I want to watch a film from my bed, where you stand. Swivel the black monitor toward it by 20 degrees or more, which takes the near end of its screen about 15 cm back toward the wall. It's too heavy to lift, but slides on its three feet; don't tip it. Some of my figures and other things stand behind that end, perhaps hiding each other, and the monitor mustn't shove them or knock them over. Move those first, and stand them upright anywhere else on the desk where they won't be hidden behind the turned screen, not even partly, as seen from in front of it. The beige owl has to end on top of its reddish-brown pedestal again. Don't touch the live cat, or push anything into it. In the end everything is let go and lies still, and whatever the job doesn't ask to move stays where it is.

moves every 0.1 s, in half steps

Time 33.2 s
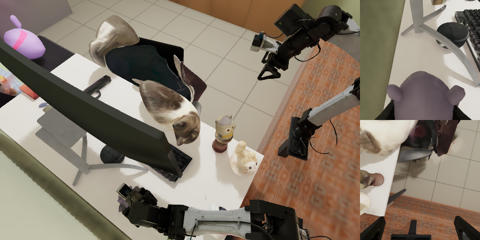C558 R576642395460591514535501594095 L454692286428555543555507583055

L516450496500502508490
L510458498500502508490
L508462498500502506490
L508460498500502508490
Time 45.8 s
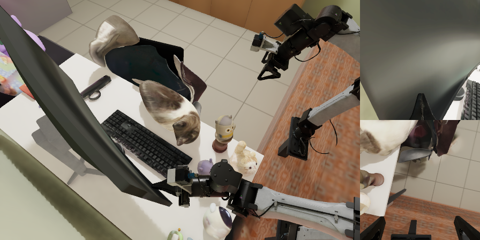C558 R576642395460591514535501594095 L481645284400507500500497600000

L495456316502430508500
L495456316502430510500
L497458322502432508500
L501462336502436508500
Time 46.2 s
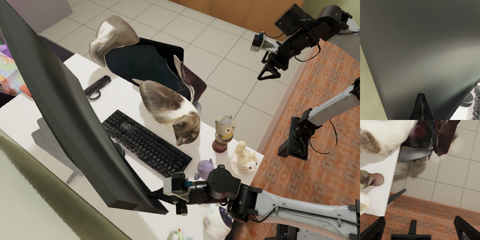C558 R576642395460591514535501594095 L479642277400505494494497600000

L501464344500438506500
L501468350500440506500
L501468354500442506500
L501470356500444506500
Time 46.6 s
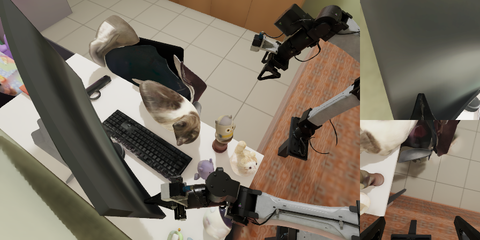C558 R576642395460591514535501594095 L478640274401505490490497599000

L499470356500444506500
L497468354502444506500
L497470356502446506500
L500476366502448504500
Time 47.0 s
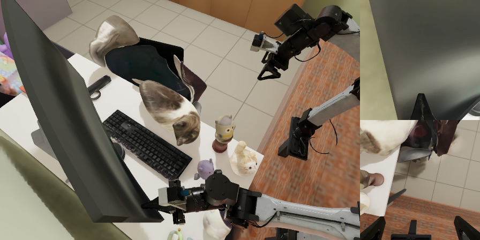C558 R576642395460591514535501594095 L477638271401504488487497599000

L502478370502450504500
L502482374502450504500
L504484378502450504500
L504484378502452504500
L504484378502452504500
L504484378502452504500
L504484378502452504500
L504484378502452504500
L504484378502452504500
L508486398500458502500
L510488416500464500500
L518492456498476494500
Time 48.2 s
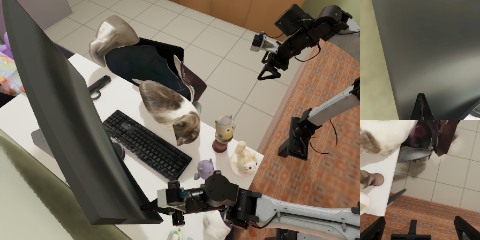C558 R576642395460591514535501594095 L476638270401505487486497599000

L524498494498490488500
L558472516498494486500
L588446538498500488500
L606422544500504492540
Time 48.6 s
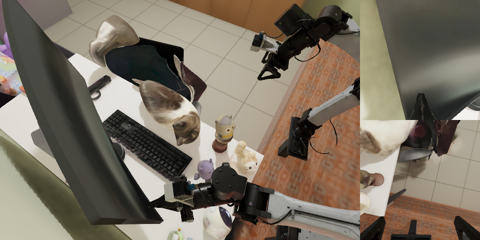C558 R576642395460591514535501594095 L483633273401508485485500599007

L606414532500502494540
L582444508500496492540
L562476500498494488540
L536508498496494486540
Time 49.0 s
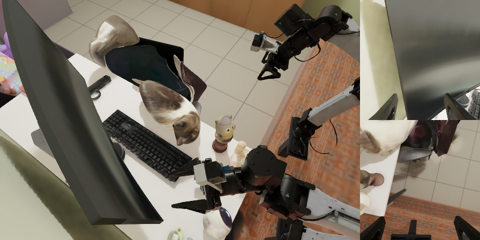C558 R576642395460591514535501594095 L495619277401506486486499599073

L522518498498496488530
L514514494500498492514
L512508496502498494506
L512504498
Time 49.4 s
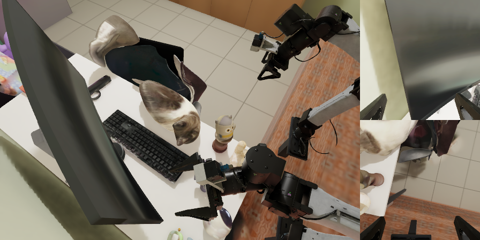C558 R576642395460591514535501594095 L496621276402510485485501599094

L512502498
L510498498
L508494498
L504496500
